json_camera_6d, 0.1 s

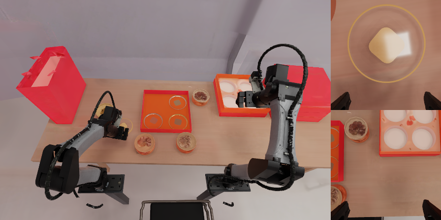R 365 -35 762, -1 9 100, 100 1 1, 93. L -258 131 946, 4 26 96, 99 14 -8, 93. Camera 909, 3 -56 -83
{"right": {"position": [0.365, -0.035, 0.762], "rotation": [0.010, -0.996, 0.089, 1.000, 0.011, 0.006], "gripper": 0.093}, "left": {"position": [-0.258, 0.131, 0.946], "rotation": [0.155, -0.955, 0.254, 0.987, 0.138, -0.083], "gripper": 0.093}}

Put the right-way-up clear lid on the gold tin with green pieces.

{"right": {"position": [0.365, -0.035, 0.762], "rotation": [0.010, -0.996, 0.089, 1.000, 0.011, 0.006], "gripper": 0.093}, "left": {"position": [-0.258, 0.133, 0.951], "rotation": [0.151, -0.955, 0.254, 0.988, 0.137, -0.074], "gripper": 0.093}}
